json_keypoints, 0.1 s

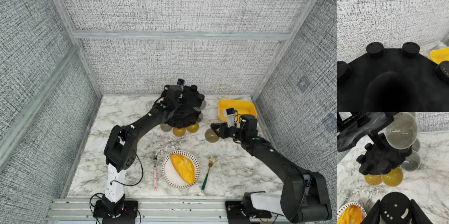R 361 -186 176, 67 58 -47, 44 -82 -37, 41. L 519 -7 245, 84 -36 -40, -39 -92 1, 37. Camera -126 66 888, 63 0 -77, 0 -100 0
{"right": {"points": [281.1, -255.7, 232.4, 347.7, -161.6, 187.2, 374.5, -211.1, 164.5]}, "left": {"points": [417.8, 36.4, 293.1, 507.4, -33.2, 244.8, 529.8, 19.5, 244.3]}}

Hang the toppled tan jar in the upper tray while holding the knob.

{"right": {"points": [293.5, -240.3, 256.3, 362.7, -141.9, 230.3, 396.9, -183.8, 220.7]}, "left": {"points": [417.6, 36.6, 293.2, 508.3, -30.6, 244.8, 528.5, 17.0, 244.4]}}
